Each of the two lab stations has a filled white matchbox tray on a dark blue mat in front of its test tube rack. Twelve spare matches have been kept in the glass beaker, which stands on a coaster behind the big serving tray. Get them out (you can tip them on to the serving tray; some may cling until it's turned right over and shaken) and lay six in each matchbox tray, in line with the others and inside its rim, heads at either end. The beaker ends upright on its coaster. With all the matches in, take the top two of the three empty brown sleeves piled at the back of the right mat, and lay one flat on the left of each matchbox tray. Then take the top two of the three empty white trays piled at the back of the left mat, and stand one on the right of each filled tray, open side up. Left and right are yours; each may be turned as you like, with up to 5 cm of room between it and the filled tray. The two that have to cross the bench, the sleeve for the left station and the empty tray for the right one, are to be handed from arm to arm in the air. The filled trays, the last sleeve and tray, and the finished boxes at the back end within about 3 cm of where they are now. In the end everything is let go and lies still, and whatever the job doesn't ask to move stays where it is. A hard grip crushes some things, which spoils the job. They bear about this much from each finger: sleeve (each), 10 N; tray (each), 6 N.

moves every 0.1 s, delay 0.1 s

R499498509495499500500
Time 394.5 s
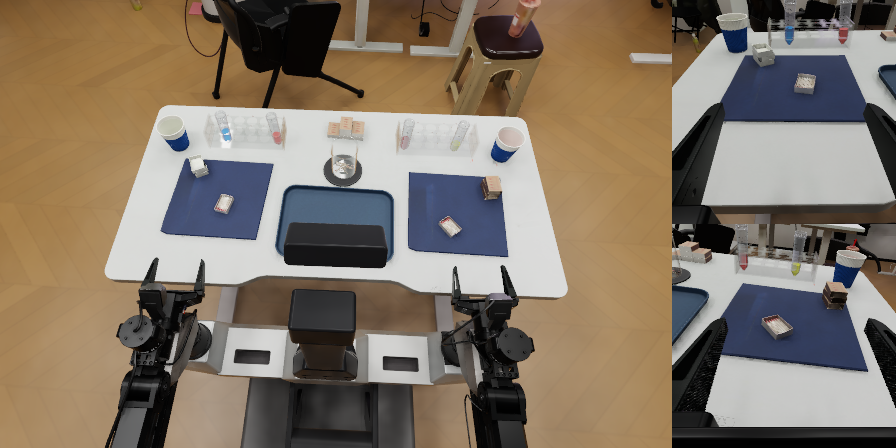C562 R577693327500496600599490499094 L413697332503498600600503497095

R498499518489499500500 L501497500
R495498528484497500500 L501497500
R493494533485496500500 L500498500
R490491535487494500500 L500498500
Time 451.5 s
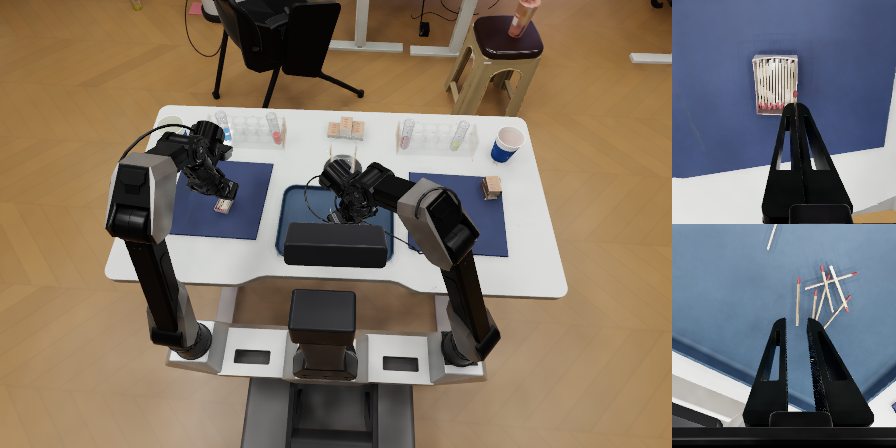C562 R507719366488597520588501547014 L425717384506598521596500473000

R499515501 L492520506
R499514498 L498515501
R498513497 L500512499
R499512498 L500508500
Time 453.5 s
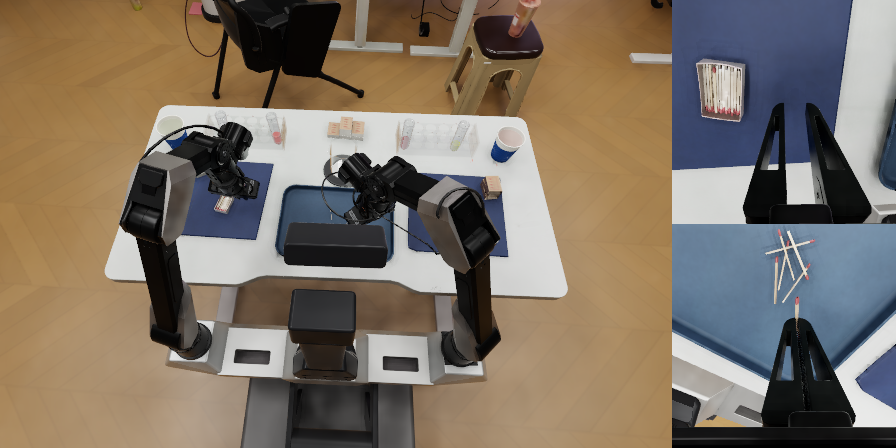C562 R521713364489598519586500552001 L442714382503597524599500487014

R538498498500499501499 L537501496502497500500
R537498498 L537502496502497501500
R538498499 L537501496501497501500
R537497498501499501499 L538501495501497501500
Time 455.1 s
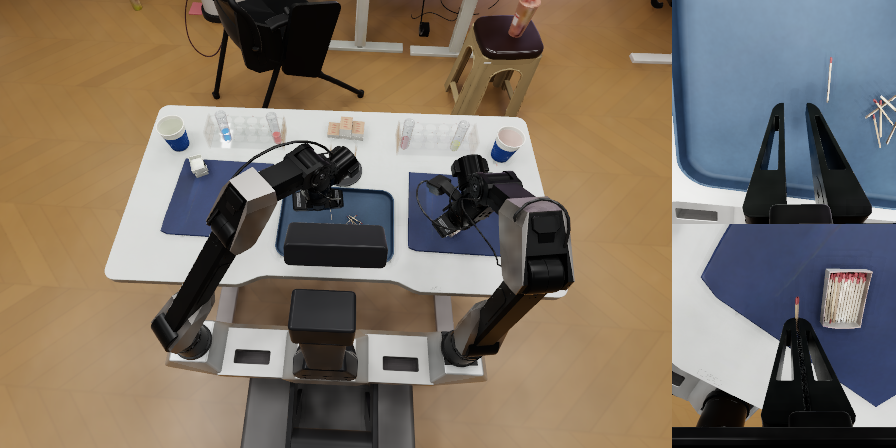C562 R568713360488598518582500557001 L490715374496595530600501509014

R506497500 L510500500
R503498500 L509500500
L508500499502499500500
L510501499
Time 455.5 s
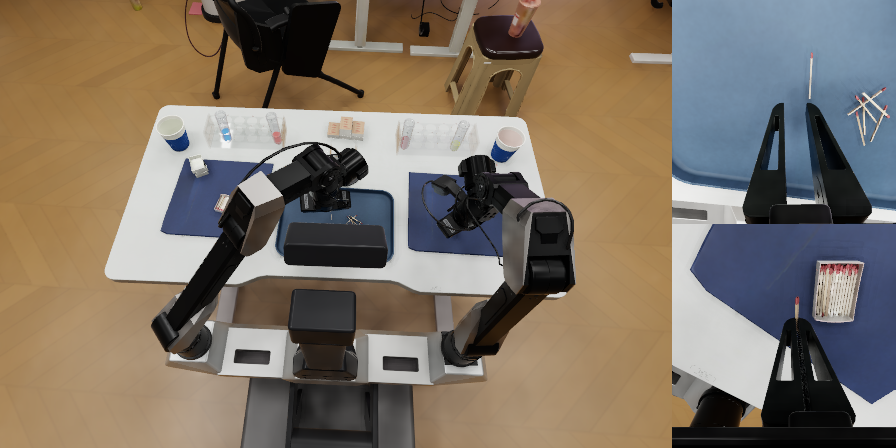C562 R570713360487598518582500557001 L493715374496595531599500511014

R500498500 L509501498502499500500
R500498500 L509501499
L508501499
L506501500
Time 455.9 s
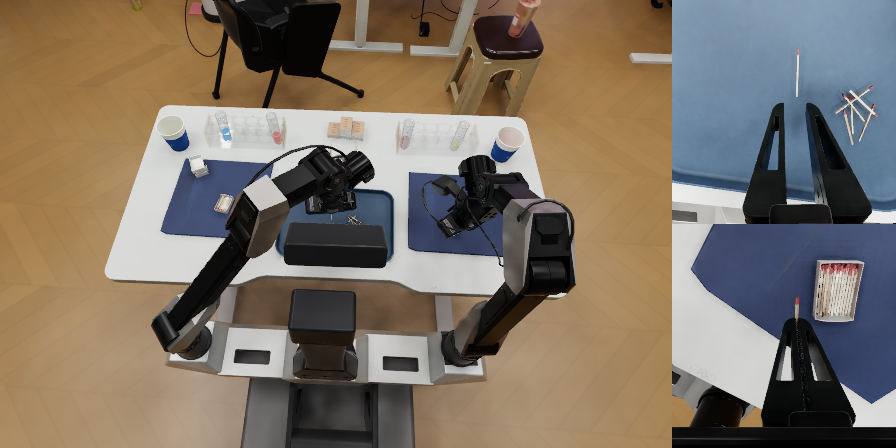C562 R570713360487597519582500557001 L497715374496595532599500512014

L503501500
hold
hold
hold
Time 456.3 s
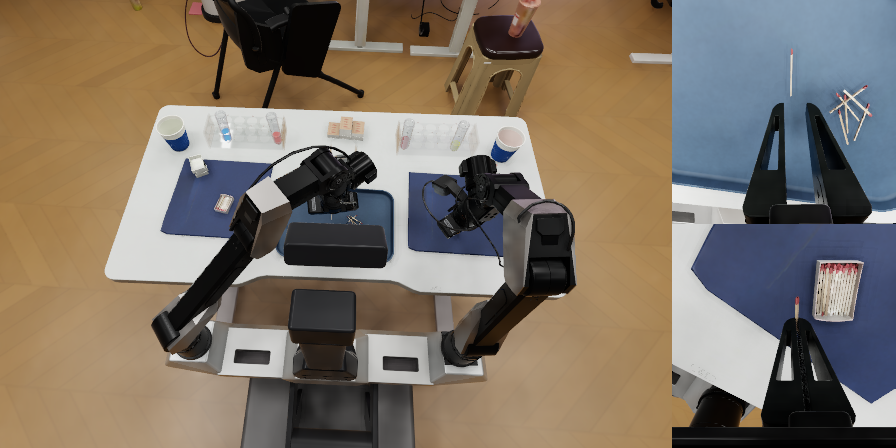C562 R570713360487597519582500557001 L497715374497595532599500512014

hold
hold
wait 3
R504504506 L498506505
R508509512 L497512510
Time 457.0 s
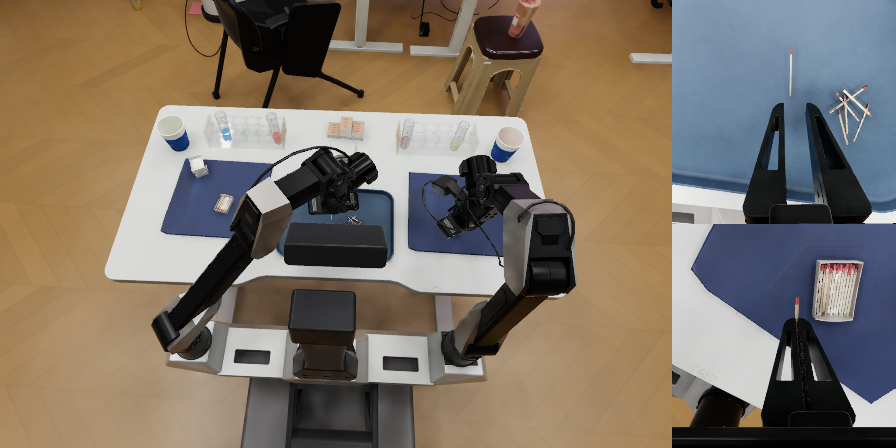C562 R570713360487597520582500557001 L498715374497594533599499512014

R512515517 L495516512499499501500
R514520519 L494516514
R510520514 L497516508
R505519507 L499515502
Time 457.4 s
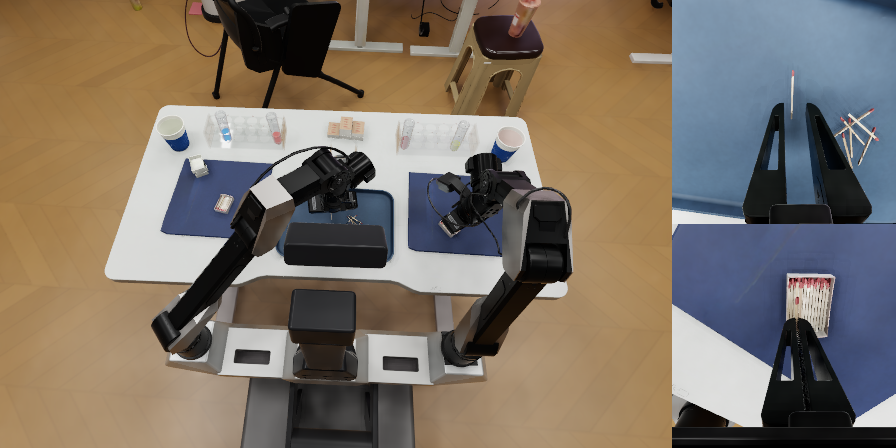C562 R575719367487597520582499557001 L497722378495594533599501513014

R501514501 L500513497
R501512499 L501510497
R500507499 L501509498
R500504499 L500509498
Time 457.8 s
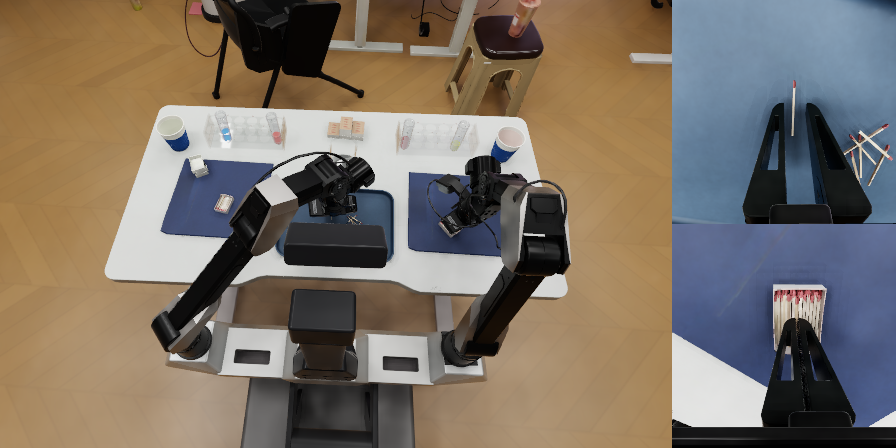C562 R575722367487597520582499557001 L497727378495594532599501512014

R500502500499500500514 L500505499499500500486
R500501500499500500508 L500503499499500500486
L499503499499500500495
R500501499 L499502499
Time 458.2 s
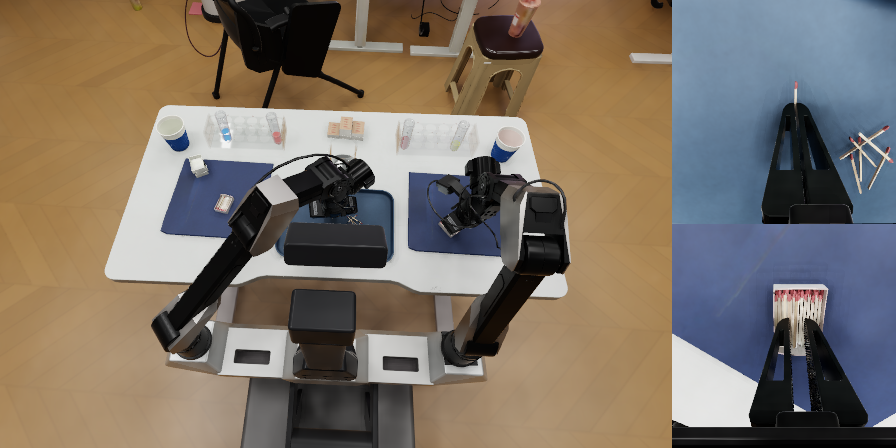C562 R575722367487597520582500557008 L497727378496594533599500512001

R500494500 L499496498
R500487500 L499491497
R496481502501498500500 L500483498499502500500
R492478501501496500500 L501475500500503499500
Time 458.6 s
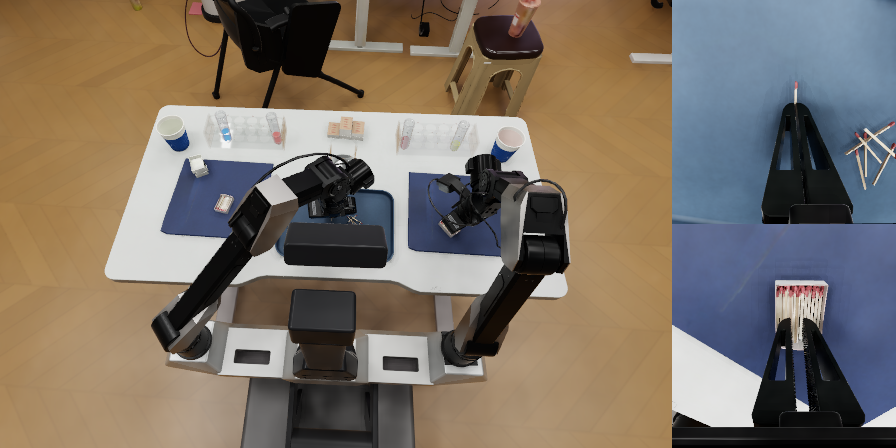C562 R575720366487598517582501557008 L496724377494595531599502512001

R480481502501494500500 L496469501501505499500
R468486503501492500500 L488468501501506499500
R462493503501492499507 L476475501500506498500
R461497502501492499507 L466481502501505498500
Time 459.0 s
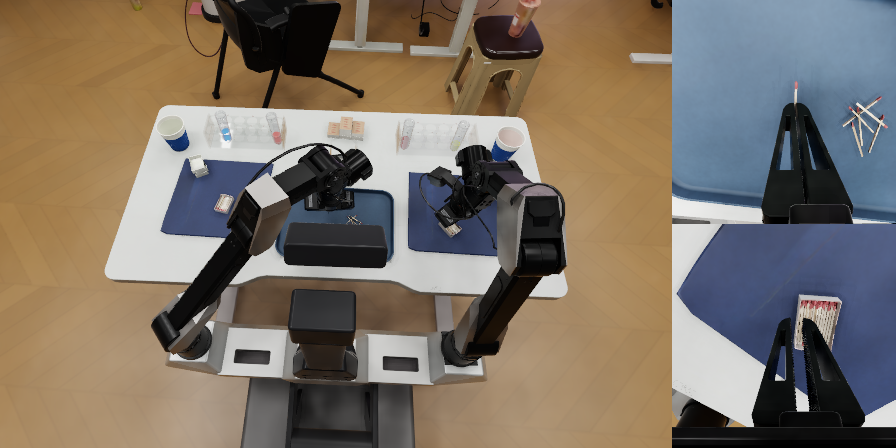C562 R565714368485597518577500564010 L493715377498595532600501503001

R461501502500492500500 L459491500500504499500
R461501502500493500500 L459497498500504500500
R462501502500493500500 L459499499500504500500
R461500501500493499500 L459498499500504499500
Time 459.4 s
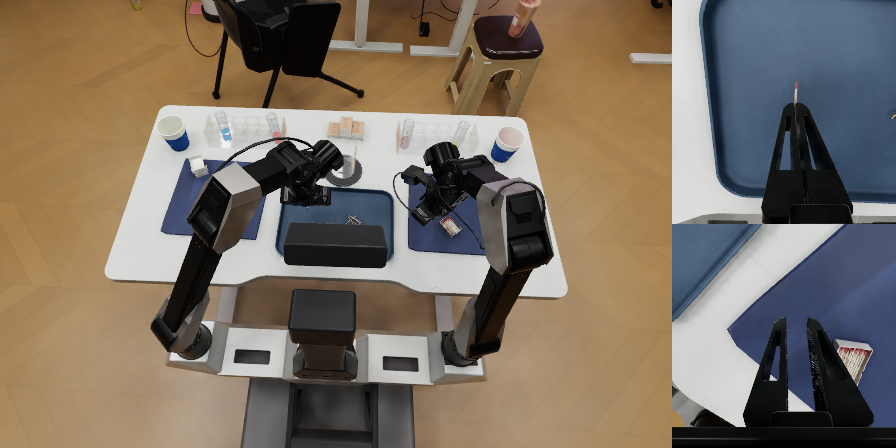C562 R550714369483597517570500571014 L478713378500595532600502496001

R462501502500493499500 L459498499500504499500
R461501502500493500500 L459498499500504499500
R462501502500493500500 L460499499500504499500
R461501501500493499500 L460498499500503499500
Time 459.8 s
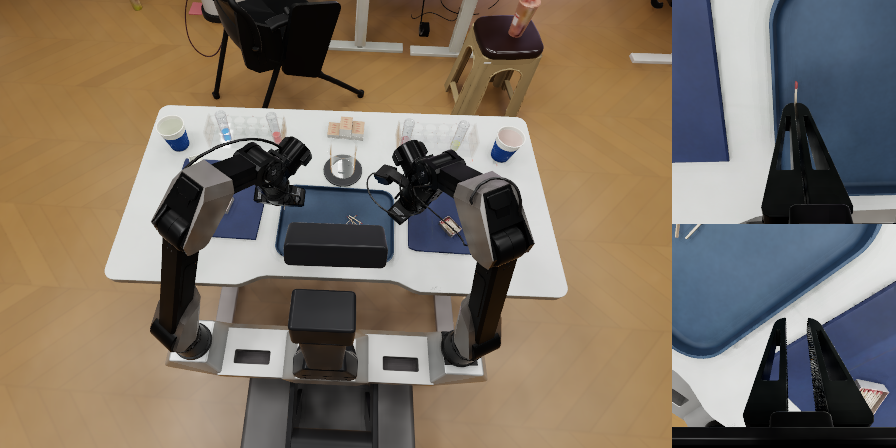C562 R536714370481597515564500577014 L463713378503595532599501488001

R461501502500493499500 L460498499500503500500
R461501502500493500500 L461498499501504500500
R466501502500495500500 L461499499501504499500
R472500501500496500500 L462499499500503499500
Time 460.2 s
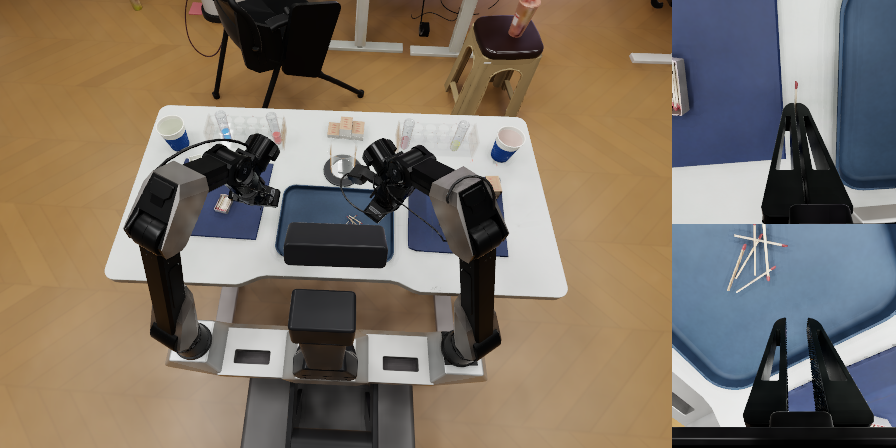C562 R522714372480597513557500582014 L449713378505595531598501480001

R483500500 L474498500
R493500500 L479498500501501499500
L481498500501503499500
L479498499
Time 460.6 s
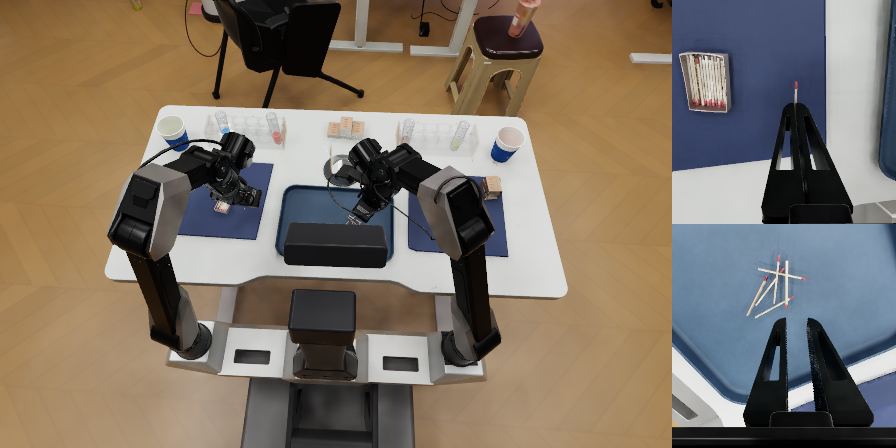C562 R517714372480597513555500584014 L438713378506595530597501477001

L483498500501501499500
L490498500
L491498500
L492498500501501499500
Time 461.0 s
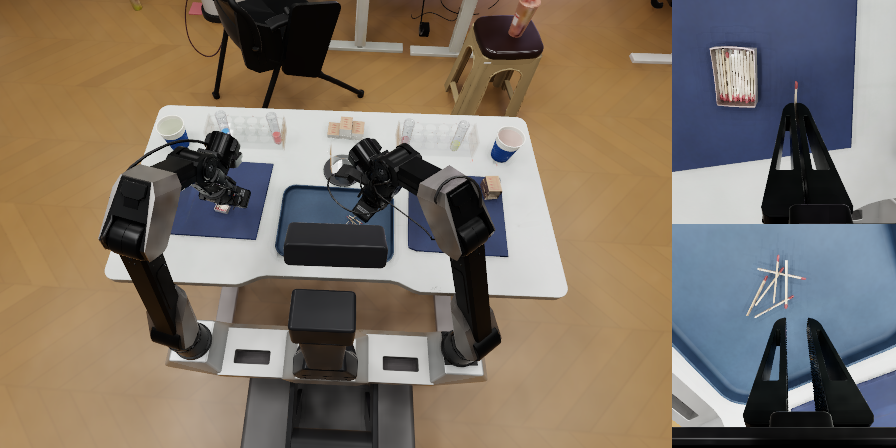C562 R518714372480597513555500583014 L435713378507595530597501476001

L491498500
L492498500501501499500
L492498500
L491498500501501500500
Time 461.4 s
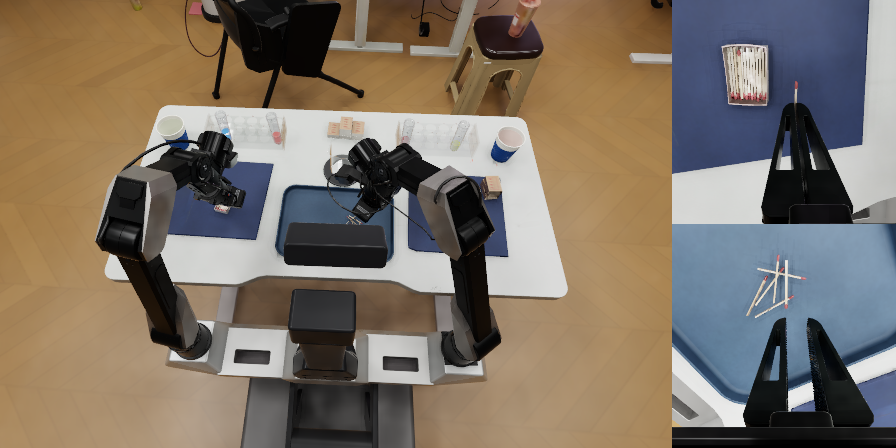C562 R518714372480597513555500583014 L432713378508595530597500475001

L494498500
L497498500
L499498500
L499498500
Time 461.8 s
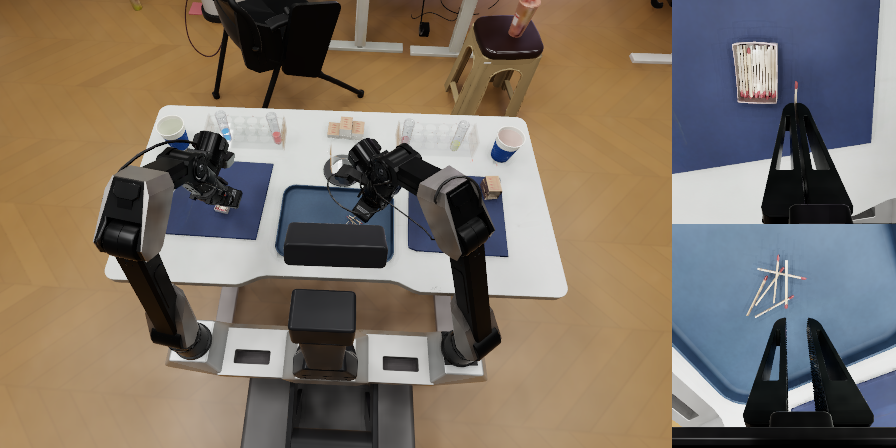C562 R518714372480597513555500583014 L430713378508595530597501474001

L500498500
L500498500
L500498500
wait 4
R498507502 L494504505
R495513503 L489508510
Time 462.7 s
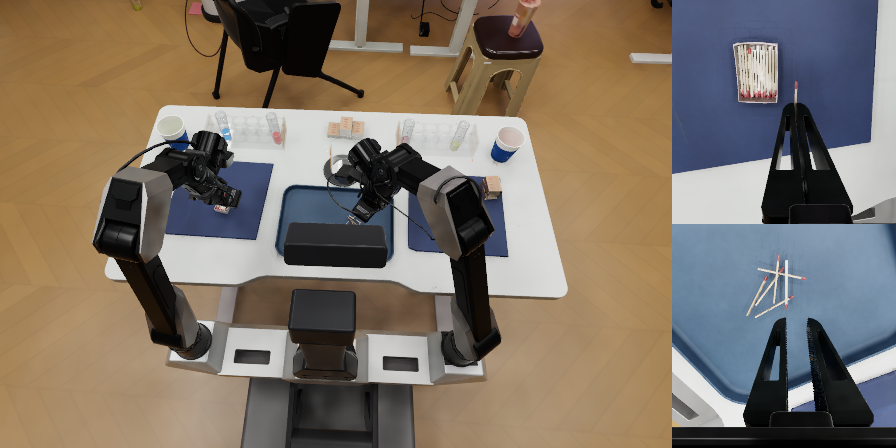C562 R517715372480597513555500583014 L430713379508595532596500473001

R493521504500499500500 L484515514
R493526503 L482520516
R495524501 L487520511
R498520499 L493519504
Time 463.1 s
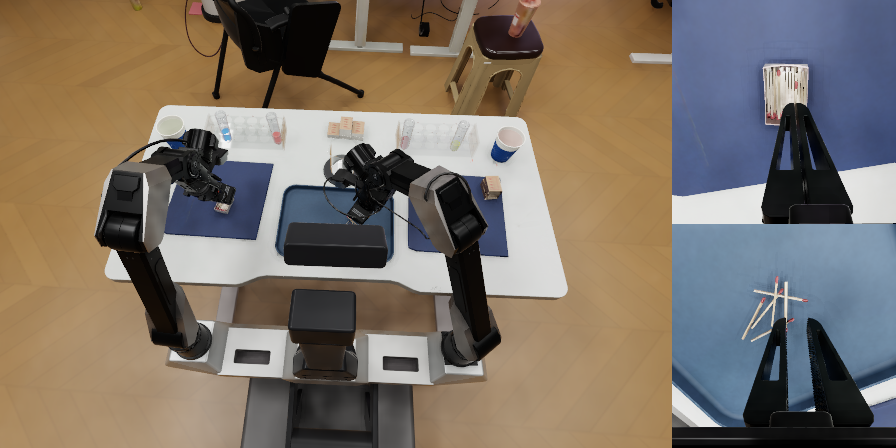C562 R515724374480597513555500584014 L424719385508594532597501474001

R499514499 L499514500
R500511499 L500511499
R500507500500500500486 L500507500
R500504500500500500486 L500504500
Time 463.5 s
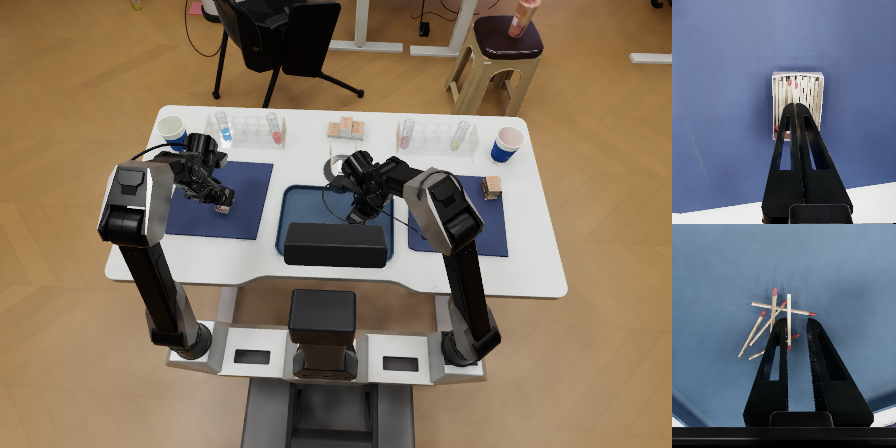C562 R514727373480597513555500584005 L424722385508594532597500474001

R501502500500500499495 L500502500499500500514
R501502500 L500502500499500500508
R502496500 L500501500499500500505
R503490499
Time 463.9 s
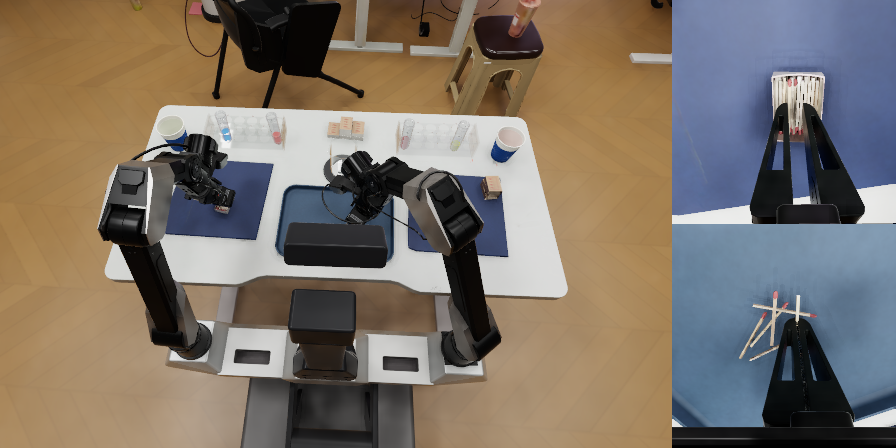C562 R514727373480597513554500584001 L424723384508595531597500474008

R502482499500501500500 L500494500
R500476501500503501500 L500488500
R505469501501505501500 L504485499499500500500
R508467500502506501500 L507487497
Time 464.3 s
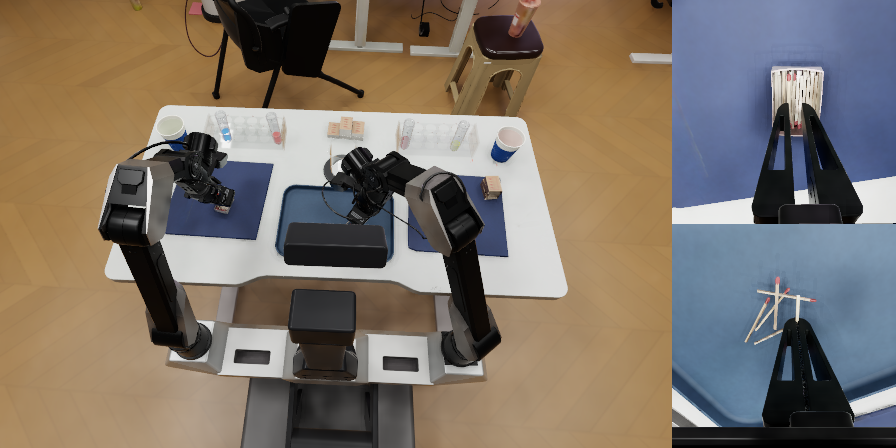C562 R516719372482598512558501581001 L424720383508596528597500474008

R507474500502504501500 L507491498499500500500
R511483500501503501500 L508491496498500501500
R515490498501504501500 L508491496497500501500
R516492497501504501500 L508491496
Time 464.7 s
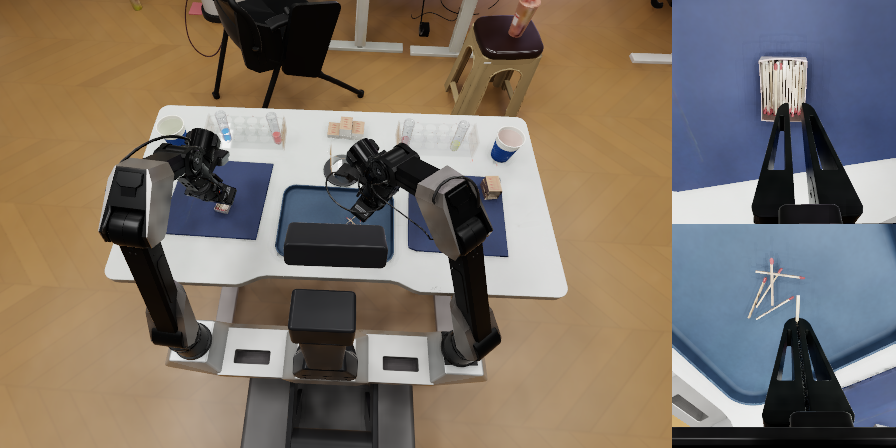C562 R519714371483598513562500579001 L426717382508596525597499474008

R513492498 L507492497499501501500
R510493499501502501500 L506494497498501502500
R508495500 L504495499
R504496500 L504495499
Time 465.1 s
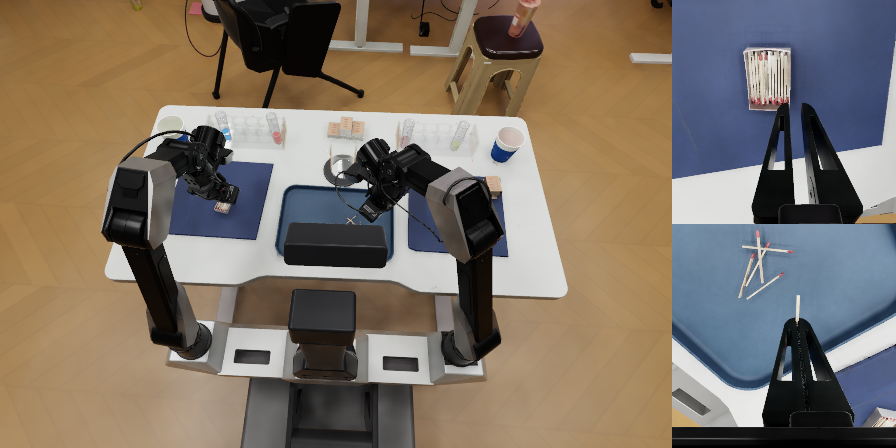C562 R523713370483598514564500577001 L428715380507597523596500473008

R502497500 L505495497498499501500
R500497500 L506494497
R500497500 L506495498499500501500
R500497501 L503497499
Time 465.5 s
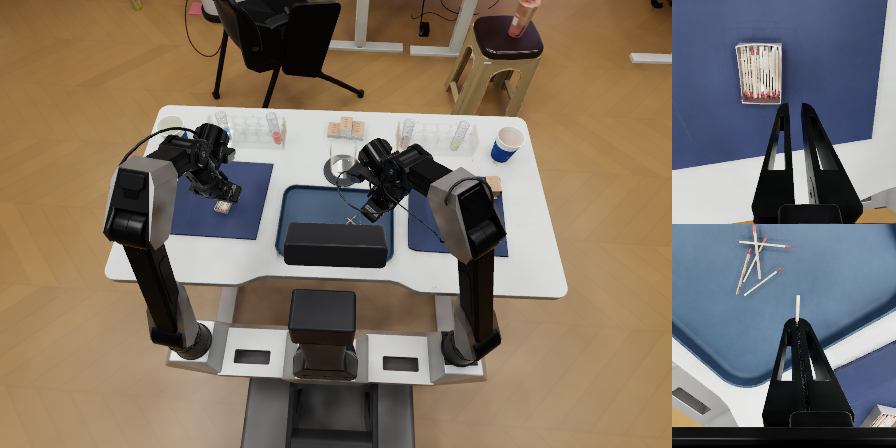C562 R524713370483598514564500577001 L430713379506598521597499474008

R500497501 L502498500
R500497501
hold
hold
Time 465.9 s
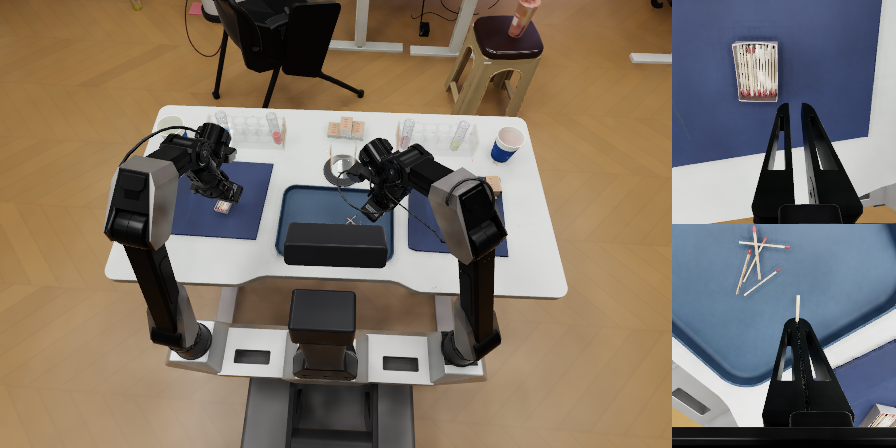C562 R524712370482597515564500577001 L430713379506598521596500474008

hold
hold
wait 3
R510500497500502500500 L509501498
R520501495500504500500 L518501496501499499500
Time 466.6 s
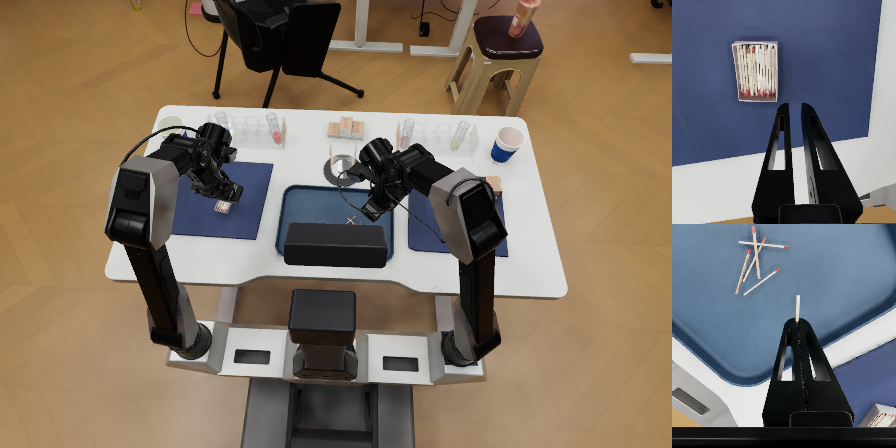C562 R525712370482597515565500576001 L431713379505598521597500475008

R531500493499505500500 L529501494
R535501493500506500500 L534501493502500499500
R538501492500507500500 L537500492503500499507
R538501491500506499500 L537500492503500499507
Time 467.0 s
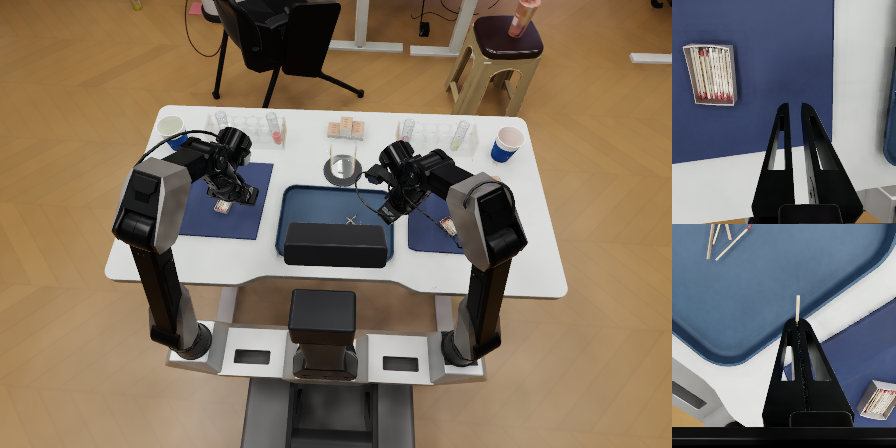C562 R537712368484597516570500571001 L443713377506597523597499477010

R538501491499506500500 L537500492503500499505
R538501492499507500500 L537500492503500499500
R538501492500507500500 L537500492503500499500
R538501492500507500500 L537501492502499499500
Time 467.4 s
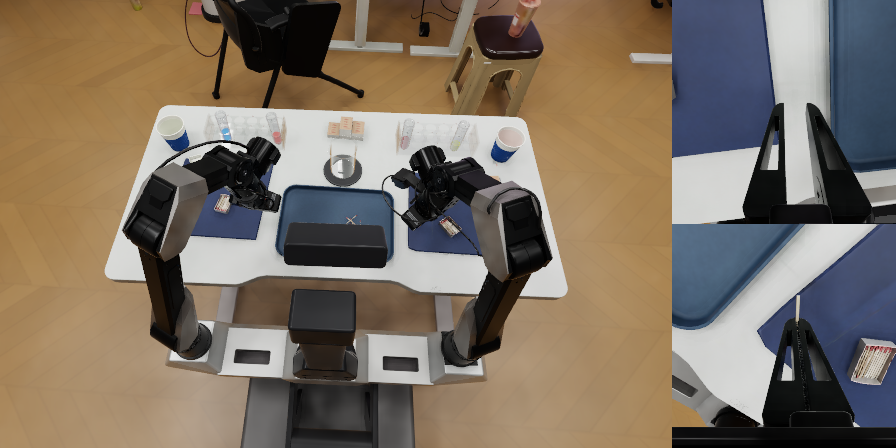C562 R552712364485597517575500566001 L457714373506596527598499479014

R538501491500507500500 L537501493503499499500
R538501491500507500500 L537501493
R533501492500506501500 L538501493502500499500
R528501494500506501500 L538501493503500499500
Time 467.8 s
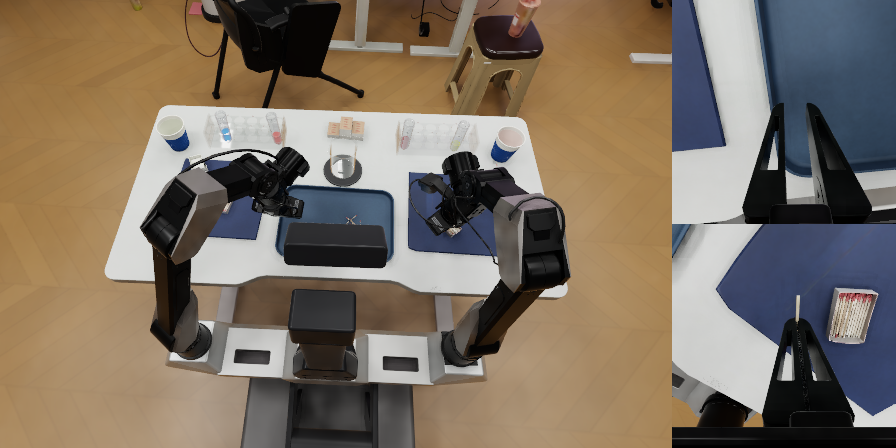C562 R567712360487597519581500559001 L472714370507595531598499483014

R515501497500504500500 L537501493503500499500
R505500499 L537501492502499499500
L537502493502499499500
L538502492502500499500
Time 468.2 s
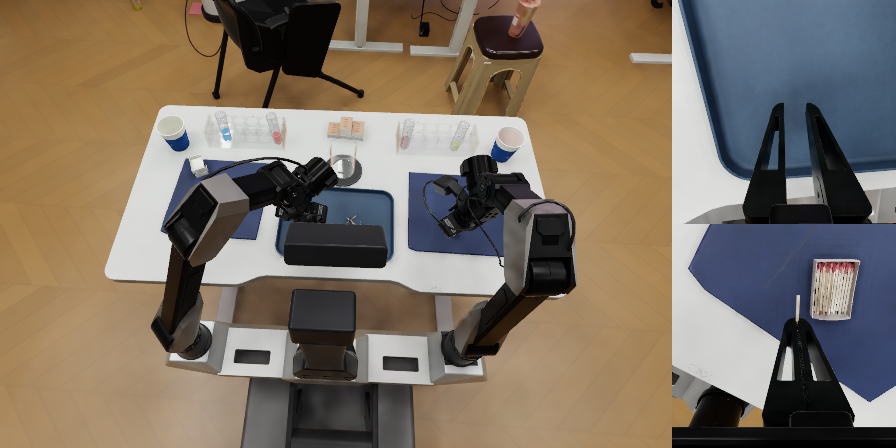C562 R570712360487597519582500557001 L485714367507594534599498485014

L537501492502500499500
L538501493503499499500
L538501493503499499500
L536502493502500499500
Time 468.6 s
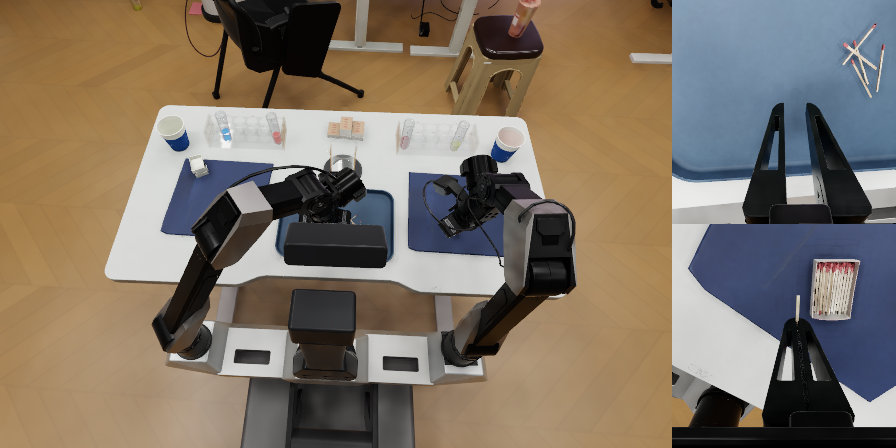C562 R570712360487597519582500557001 L499715364507592538599498487014

L523501495
L519500497501500499500
L519500497501499499500
L520500497
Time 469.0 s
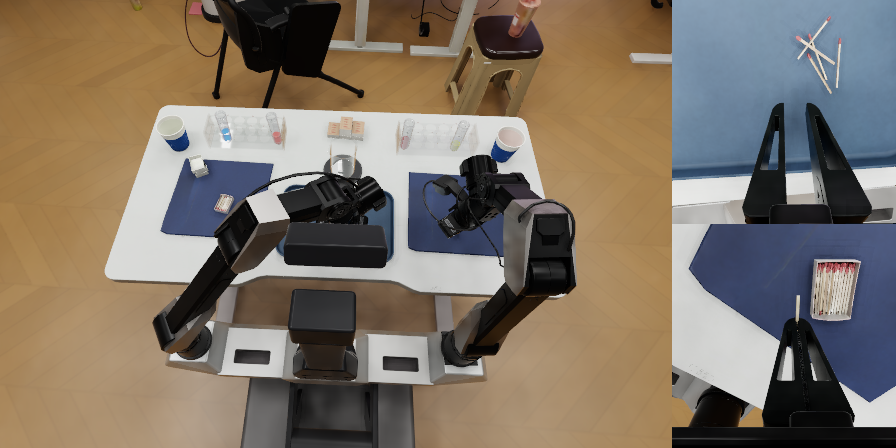C562 R570712360487597519582500557001 L507715362508592539599496488014

L516501496501500500500
L510500499
L509500499
L507500499501499499500
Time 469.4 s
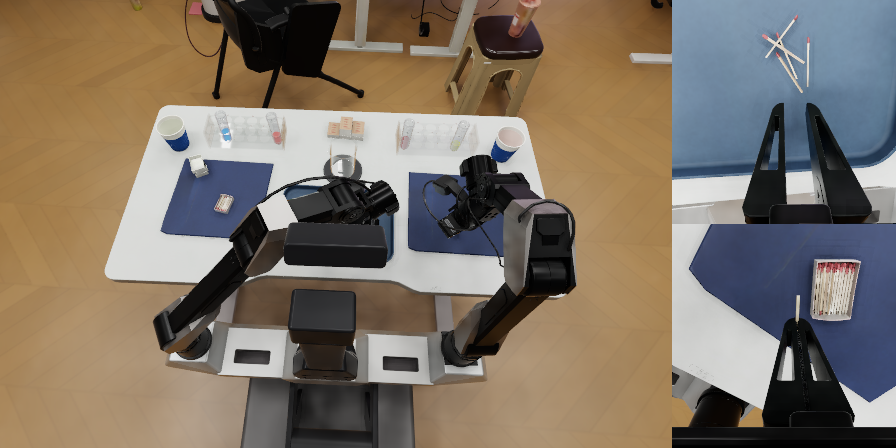C562 R570712360487597519582500557001 L512715361508591540599497488014

L508501498
L508500498
L508500499
L509500499
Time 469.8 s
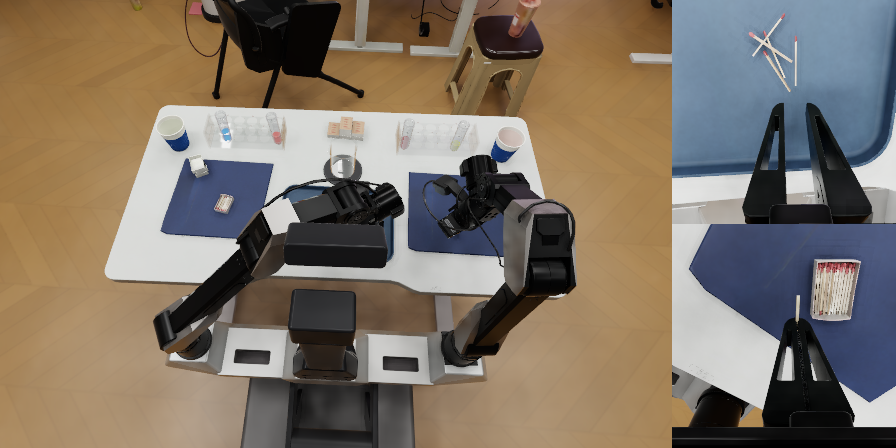C562 R570712360487597519582500557001 L514715360508591540599496489014

L506500499
L503500500
hold
hold
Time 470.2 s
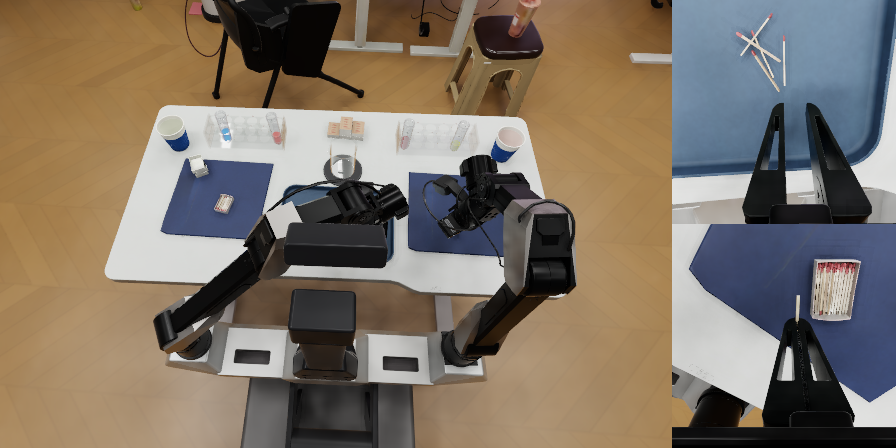C562 R570712360487597519582500557001 L516715360508591541599496489014

R505505506 L500505508
R509509511 L499510514
R514515517 L498515519
R516519521 L497517520
R512519515 L499516511
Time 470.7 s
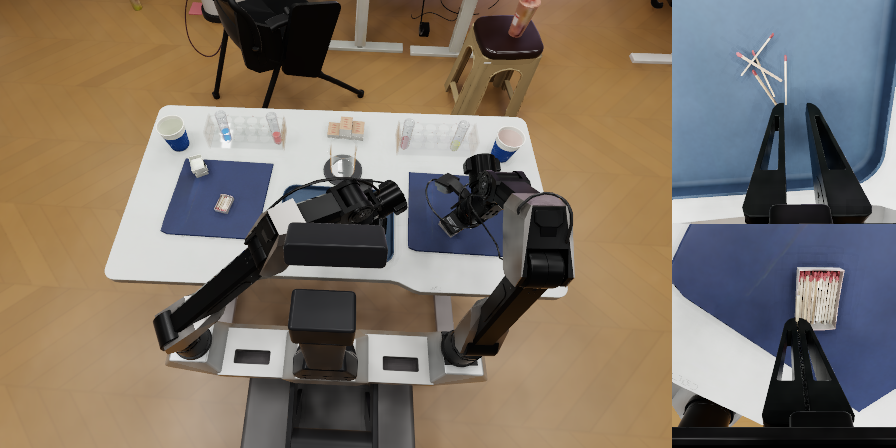C562 R574717365487597519582499558001 L516719365508591541599496489014

R506518508 L500515502
R502514502 L500513497
R501510500 L501511495
R501507499 L501510496
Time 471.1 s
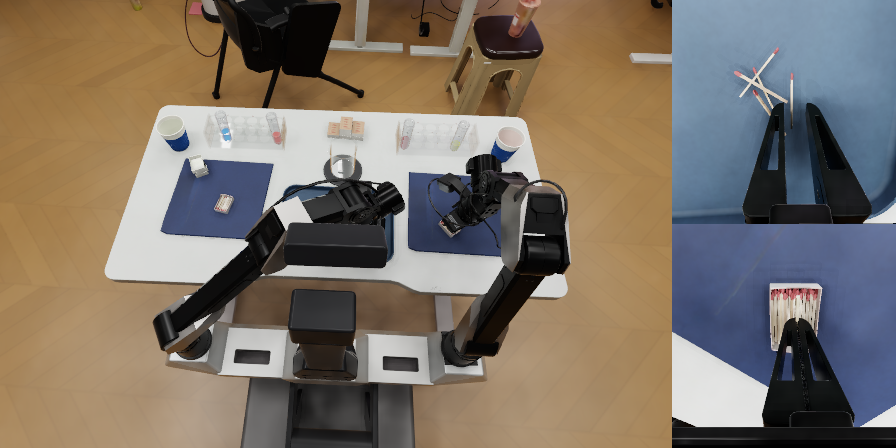C562 R576722367487597520582499557001 L516725366508591541599496489014

R501504499 L501509498
R501501500499499500514 L500505499500500500486
R501500500500499500508 L500503499500500500486
R501500500500500500505 L500503499500500500495
